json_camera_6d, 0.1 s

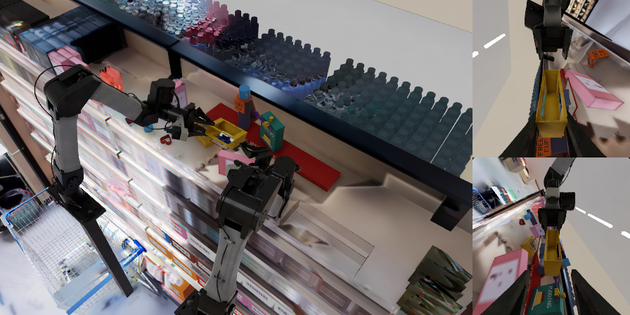R 13 -11 1124, -66 -56 50, 26 -80 -54, 62. L -84 -91 1190, 93 37 -9, -27 81 52, 36. Camera 1023, 0 -66 -75
{"right": {"position": [0.013, -0.011, 1.124], "rotation": [-0.699, 0.227, -0.678, 0.264, -0.800, -0.539], "gripper": 0.062}, "left": {"position": [-0.084, -0.091, 1.190], "rotation": [-0.263, 0.459, -0.849, -0.273, 0.808, 0.522], "gripper": 0.036}}

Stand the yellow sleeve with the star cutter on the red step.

{"right": {"position": [0.013, -0.016, 1.135], "rotation": [-0.707, 0.193, -0.681, 0.286, -0.802, -0.524], "gripper": 0.062}, "left": {"position": [-0.089, -0.084, 1.185], "rotation": [-0.301, 0.440, -0.846, -0.282, 0.806, 0.520], "gripper": 0.000}}
